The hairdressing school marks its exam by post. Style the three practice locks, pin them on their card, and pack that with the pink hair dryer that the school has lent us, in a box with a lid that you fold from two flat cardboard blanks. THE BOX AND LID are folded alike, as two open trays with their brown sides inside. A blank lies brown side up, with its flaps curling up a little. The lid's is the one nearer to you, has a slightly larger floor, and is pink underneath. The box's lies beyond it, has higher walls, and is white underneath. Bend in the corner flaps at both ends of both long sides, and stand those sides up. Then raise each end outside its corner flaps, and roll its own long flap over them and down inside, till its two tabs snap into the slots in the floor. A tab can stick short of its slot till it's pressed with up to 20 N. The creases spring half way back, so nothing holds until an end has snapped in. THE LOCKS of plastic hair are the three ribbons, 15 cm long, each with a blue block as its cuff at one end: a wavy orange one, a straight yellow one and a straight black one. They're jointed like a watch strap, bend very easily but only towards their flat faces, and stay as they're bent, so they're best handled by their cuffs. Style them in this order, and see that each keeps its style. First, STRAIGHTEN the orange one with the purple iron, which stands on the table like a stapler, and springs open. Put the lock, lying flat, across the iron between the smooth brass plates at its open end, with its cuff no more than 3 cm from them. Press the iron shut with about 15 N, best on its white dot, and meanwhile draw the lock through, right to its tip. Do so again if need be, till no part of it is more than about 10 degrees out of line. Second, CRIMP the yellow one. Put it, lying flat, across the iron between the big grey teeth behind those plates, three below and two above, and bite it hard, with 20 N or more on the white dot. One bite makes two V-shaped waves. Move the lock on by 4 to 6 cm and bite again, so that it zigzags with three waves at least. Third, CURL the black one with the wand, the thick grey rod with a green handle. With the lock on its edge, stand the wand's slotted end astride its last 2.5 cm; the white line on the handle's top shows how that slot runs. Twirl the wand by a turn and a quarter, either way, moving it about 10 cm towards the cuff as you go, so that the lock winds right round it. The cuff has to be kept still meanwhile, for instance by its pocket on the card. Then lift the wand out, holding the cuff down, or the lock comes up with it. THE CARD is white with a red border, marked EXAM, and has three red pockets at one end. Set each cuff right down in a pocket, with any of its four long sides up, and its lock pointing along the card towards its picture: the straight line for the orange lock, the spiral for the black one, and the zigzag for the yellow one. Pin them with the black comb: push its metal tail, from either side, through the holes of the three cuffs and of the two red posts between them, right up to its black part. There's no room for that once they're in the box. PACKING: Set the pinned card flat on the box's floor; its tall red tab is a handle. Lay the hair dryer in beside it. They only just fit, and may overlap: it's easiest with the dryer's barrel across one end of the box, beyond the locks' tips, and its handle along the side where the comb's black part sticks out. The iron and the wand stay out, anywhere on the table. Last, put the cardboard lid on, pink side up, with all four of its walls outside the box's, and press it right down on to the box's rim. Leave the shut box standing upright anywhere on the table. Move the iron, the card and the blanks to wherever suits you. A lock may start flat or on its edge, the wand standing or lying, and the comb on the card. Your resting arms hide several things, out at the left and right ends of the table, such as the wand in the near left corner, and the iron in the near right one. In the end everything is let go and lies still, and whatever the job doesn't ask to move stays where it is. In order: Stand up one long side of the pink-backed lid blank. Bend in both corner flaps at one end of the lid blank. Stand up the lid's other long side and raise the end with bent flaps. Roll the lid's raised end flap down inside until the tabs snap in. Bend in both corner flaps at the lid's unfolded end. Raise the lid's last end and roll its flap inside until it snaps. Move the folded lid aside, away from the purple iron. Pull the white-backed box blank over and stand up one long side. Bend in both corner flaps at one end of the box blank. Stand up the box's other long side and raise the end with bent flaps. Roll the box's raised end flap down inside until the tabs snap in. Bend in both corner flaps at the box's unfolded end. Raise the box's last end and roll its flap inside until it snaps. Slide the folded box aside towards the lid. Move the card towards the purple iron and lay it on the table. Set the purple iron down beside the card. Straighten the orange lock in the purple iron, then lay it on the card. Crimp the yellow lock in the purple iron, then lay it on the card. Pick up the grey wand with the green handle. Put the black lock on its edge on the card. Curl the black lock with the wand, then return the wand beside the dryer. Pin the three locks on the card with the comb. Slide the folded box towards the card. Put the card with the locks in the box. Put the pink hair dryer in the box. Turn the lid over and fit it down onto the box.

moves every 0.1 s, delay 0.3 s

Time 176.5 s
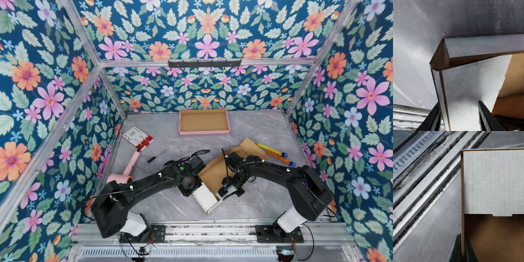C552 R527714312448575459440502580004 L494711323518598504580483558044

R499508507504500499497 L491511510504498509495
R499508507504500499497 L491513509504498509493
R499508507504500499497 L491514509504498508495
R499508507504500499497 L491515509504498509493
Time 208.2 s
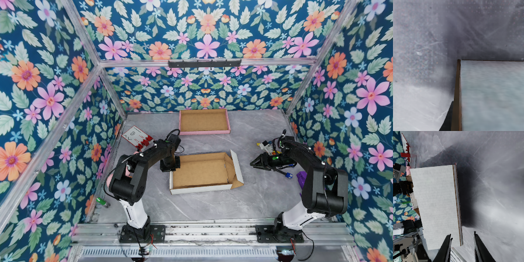C552 R567704351426566513566575497029 L462722353500600501599500510010

R502506501505499505500 L501512500
R502504501505499504500 L501512500
R500501500505499503500 L501512500
R500499501505498502500 L501512500
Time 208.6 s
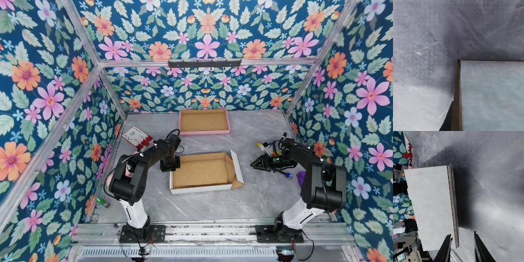C552 R568707351423563513563578497029 L462722353500600501599500510010

R499498501504498502500 L501512500
R499498501504499502500 L501512500
R500498501504499501500 L501512500
R500497501504499501500 L501512500
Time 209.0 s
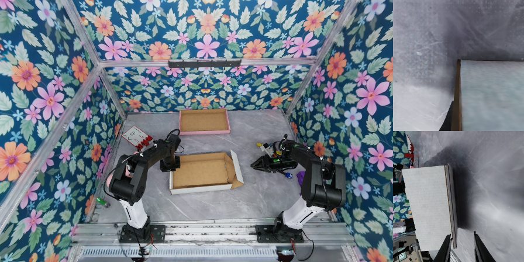C552 R569708351422561513562579498029 L462722353500600501599500510010

R500497501504499501500 L501512500
R500497501504499501500 L501512500
R500497501504499501500 L501512500
R500497501503499501500 L501512500
R500497501503499501500 L501512500
R500497501503500501500 L501512500
R500497501503500501500 L501512500
R500497501503500501500 L501512500
R500497501503500501500 L501512500
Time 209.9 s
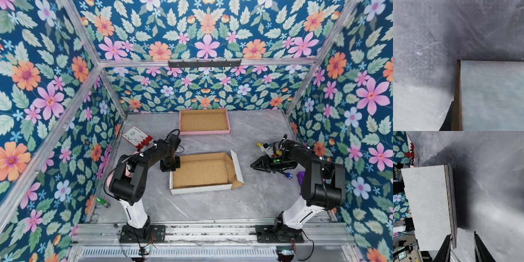C552 R569708351422561513561579499029 L462722353500600501599500510010

R500497501503500501500 L501512500
R500497501503499501500 L501512500
R500497500503499501500 L501512500
R500497500 L501512500
R500498500 L501512500
R499498500 L501512500
L501512500
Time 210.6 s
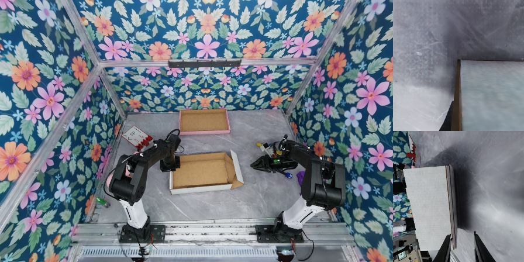C552 R569708351421560514561580500029 L462722353500600501599500510010

L501512500
L501512500
L501512500
L501512500
L501512500
L501512500
L501512500
L501512500
L501512500
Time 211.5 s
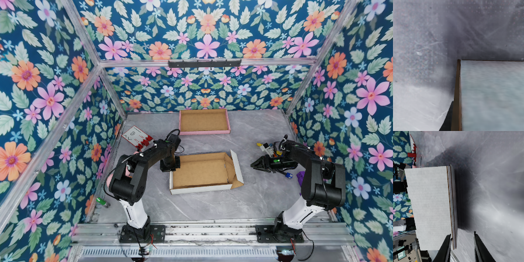C552 R569708351421560514560580501029 L462722353500600501599500510010

L501512500
L501512500
L501512500
L501512500
L501512500
L501512500
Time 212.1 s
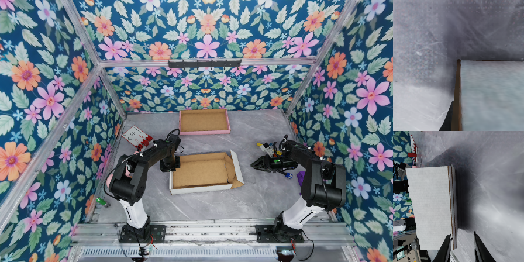C552 R569707351421560514560580501029 L462722353500600501599500510010

L501512500
L501512500
L501512500
L501512500
L501512500
L501512500
L501512500
L501512500
L501512500
L501512500
L501512500
L501512500
R492505500500500503512 L501512500
R483510500499500507512 L501512500
R476513500499500510517 L501512500
R472514503498501511511 L501512500
R473511505498502510510 L501512500
R474508506498502507505 L501512500
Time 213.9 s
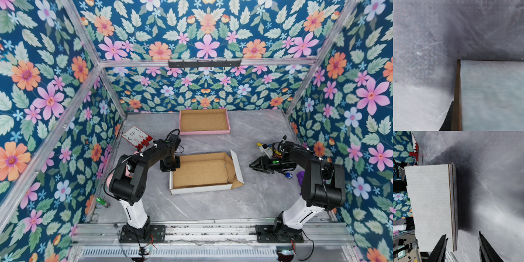C552 R565709350418556514557582503045 L462722353500600501599500510010

R475503506499502505506 L501512500
R476499507499502503500 L501512500
R478495507500503502505 L501512500
R480492508501503501500 L501512500
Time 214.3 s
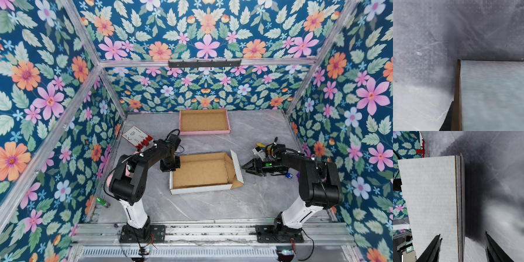C552 R556712349414550512551586502056 L462722353500600501599500510010

R481492507501503500505 L501512500
R482494506 L501512500
R484497505500503497500 L501512500
R485498506500503495500 L501512500
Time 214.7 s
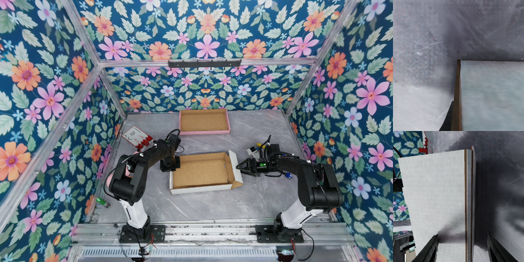C552 R549710349413548512549587502062 L462722353500600501599500510010

R486500506500503493500 L501512500
R487502506500504492500 L501512500
R487501506500503493500 L501512500
R486501506501503493500 L501512500
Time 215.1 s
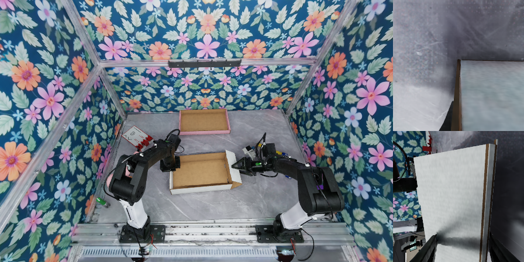C552 R543708349414550512550587502064 L462722353500600501599500510010

R486501506501503494500 L501512500
R486500506502503495500 L501512500
R487500506502503495500 L501512500
R488499506502502496500 L501512500
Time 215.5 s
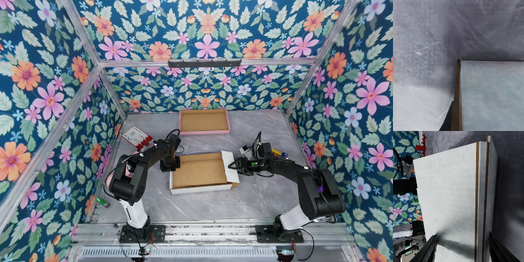C552 R539709349418556512556583501064 L462722353500600501599500510010

R489500506502502497500 L501512500
R489500507502502497495 L501512500
R488499507502502497495 L501512500
R489499507502502497500 L501512500
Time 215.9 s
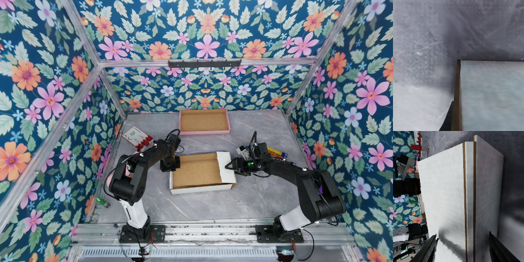C552 R536709348420558512559581501063 L462722353500600501599500510010

R491497507503501498500 L501512500
R494497508502501499500 L501512500
R495497508 L501512500
R495497508 L501512500
